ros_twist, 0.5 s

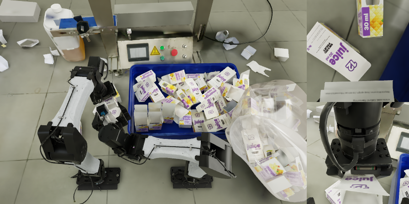R 228 151 259, 90 39 -19, 42 -90 13, 94. L 332 186 180, 20 -6 -98, 41 -90 14, 67. Camera -87 -17 875, 49 -3 -87, -2 -100 2

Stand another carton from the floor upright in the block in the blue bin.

right_twist: {linear: {x: 0.025, y: 0.005, z: -0.018}, angular: {x: -0.01, y: 0.01, z: 0.00}}
right_gripper: {position: 0.095}
left_twist: {linear: {x: 0.000, y: 0.000, z: 0.000}, angular: {x: 0.00, y: 0.00, z: 0.00}}
left_gripper: {position: 0.066}
